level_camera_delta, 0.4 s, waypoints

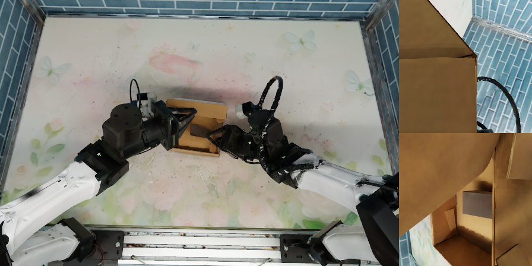R 44 763 277, -73 57 38, 58 81 -9, 37. L -17 638 296, 78 29 55, 5 -91 41, 2. Camera 839, 0 93 36, 100 0 0

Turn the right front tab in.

R502508506500498502499 L499501499500500501498
